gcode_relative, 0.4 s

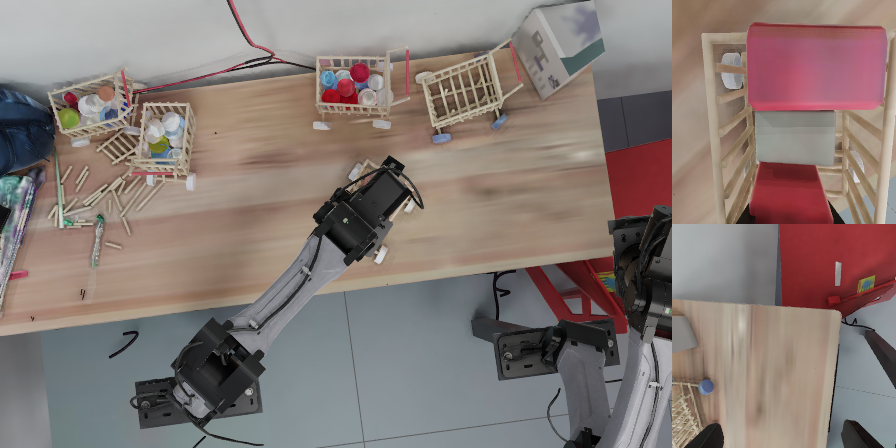R 164 -389 227, 33 -24 -91, -95 -6 -32, 69. L 263 4 109, 15 -12 -98, -66 -75 -1, 32. Camera 162 63 1474, 7 -2 -100, -13 -99 1

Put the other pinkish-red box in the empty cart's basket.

T1 G91 G1 X0.0 Y0.0 Z0.0 A0.0 B0.0 C0.0 S69.1
T2 G91 G1 X-0.7 Y0.9 Z0.5 A0.0 B0.0 C0.0 S43.6
